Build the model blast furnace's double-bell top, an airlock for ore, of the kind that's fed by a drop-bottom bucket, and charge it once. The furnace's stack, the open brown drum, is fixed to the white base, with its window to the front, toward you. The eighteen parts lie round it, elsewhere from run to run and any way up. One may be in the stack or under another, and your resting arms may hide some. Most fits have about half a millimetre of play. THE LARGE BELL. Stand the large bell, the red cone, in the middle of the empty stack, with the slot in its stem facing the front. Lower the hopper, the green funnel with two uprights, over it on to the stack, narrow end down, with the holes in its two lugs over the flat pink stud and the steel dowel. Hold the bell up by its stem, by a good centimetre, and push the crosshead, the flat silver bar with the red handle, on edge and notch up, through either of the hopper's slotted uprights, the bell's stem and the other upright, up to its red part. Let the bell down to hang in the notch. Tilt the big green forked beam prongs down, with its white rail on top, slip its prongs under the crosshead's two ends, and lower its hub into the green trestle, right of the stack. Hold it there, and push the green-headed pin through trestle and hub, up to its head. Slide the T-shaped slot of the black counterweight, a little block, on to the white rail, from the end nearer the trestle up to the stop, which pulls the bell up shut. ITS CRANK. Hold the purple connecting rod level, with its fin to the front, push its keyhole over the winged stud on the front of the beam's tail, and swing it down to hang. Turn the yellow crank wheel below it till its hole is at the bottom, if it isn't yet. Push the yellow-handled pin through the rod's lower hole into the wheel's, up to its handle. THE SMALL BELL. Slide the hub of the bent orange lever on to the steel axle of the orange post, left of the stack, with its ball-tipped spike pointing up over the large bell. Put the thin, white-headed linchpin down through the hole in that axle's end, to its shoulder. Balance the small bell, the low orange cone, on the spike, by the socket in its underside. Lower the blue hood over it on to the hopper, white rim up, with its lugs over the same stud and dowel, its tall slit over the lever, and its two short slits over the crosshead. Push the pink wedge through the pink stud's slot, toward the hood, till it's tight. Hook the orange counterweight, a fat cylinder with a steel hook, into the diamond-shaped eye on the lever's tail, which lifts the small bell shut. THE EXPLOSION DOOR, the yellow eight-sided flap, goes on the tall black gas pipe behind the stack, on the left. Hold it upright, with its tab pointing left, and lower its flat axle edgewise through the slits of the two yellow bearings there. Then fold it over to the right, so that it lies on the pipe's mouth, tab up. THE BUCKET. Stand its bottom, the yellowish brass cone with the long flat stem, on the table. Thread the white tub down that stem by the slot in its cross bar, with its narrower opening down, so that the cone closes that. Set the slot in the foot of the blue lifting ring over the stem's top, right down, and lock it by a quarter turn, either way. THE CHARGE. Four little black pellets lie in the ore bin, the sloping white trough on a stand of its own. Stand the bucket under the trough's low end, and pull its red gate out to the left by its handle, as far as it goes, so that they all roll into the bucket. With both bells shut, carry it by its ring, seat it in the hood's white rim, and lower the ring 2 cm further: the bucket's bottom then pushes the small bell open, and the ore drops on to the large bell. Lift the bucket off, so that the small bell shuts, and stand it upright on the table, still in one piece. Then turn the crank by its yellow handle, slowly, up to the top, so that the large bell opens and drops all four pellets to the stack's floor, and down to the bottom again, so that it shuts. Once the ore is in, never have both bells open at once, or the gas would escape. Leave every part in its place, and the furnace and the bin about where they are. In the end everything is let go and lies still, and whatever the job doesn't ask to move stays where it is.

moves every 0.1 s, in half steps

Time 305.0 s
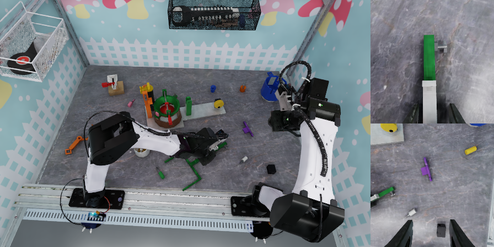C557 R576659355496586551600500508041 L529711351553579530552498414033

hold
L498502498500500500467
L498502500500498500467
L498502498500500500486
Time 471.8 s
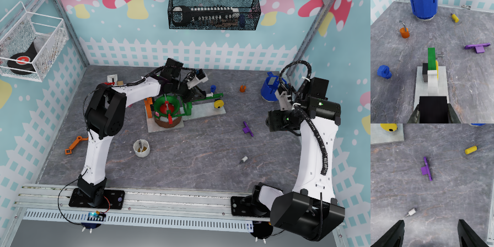C557 R576659355496586551600500508059 L521683408583554515518499402026

hold
L506500502
L514500503502500502490
L518502503
L520504503
L516506501498498504490
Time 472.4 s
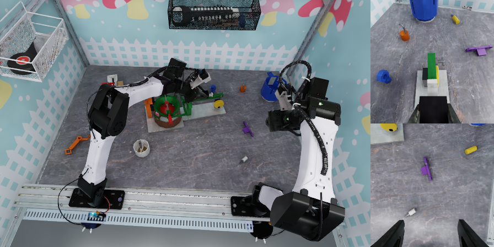C557 R576659355496586551600500508059 L524683409583554515518500402026

L516506501
L512504501
L512502499
L516502499
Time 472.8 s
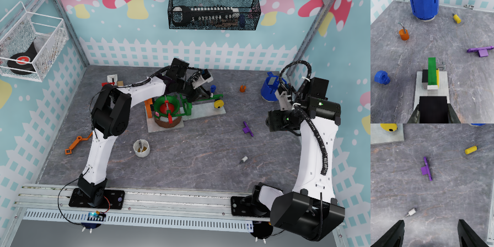C557 R576659355496586551600500508059 L526684409582555515519500402026

L514502499500502502490
L516502499
L520502499
L518502499
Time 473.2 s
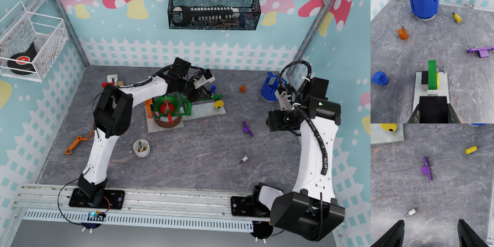C557 R576659355496586551600500508059 L527684409581557515519499402026

L514500499
L512500499
L512500499
L510500497
L510500497
L510500497
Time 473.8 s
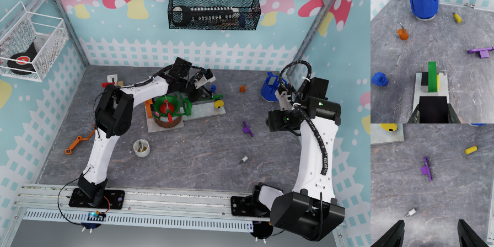C557 R576659355496586551600500508059 L528684410581557515519499402026

L510500497
L510500497
L510500497
L508500498
L508500498
L508500498
L508500498
L508500498
L508500498
L508500498
L508500498
L506500498
L506500498
L506500498
L504500500500500500490
L500500500
L500500500500500500528
L500500500500500500528
L500500500500500500524
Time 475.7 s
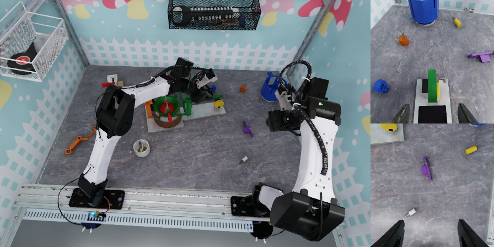C557 R576659355496586551600500508059 L531683410583554516518502402052

L486508497494498504500
L476514499490496507500
L476516499490496507500
L476518499490496509500
